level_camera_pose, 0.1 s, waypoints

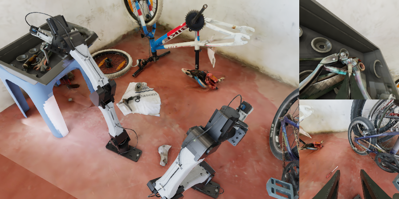R 329 597 438, 75 39 53, 58 -1 -81, 45. L -470 493 852, -67 39 63, 33 -60 73, 4. Camera 983, 0 72 69, 100 1 0
R582649359575539553558499419045 L383623463433539563533440573004

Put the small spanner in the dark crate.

R582649359575539554559500419045 L383623462433538563534439572000
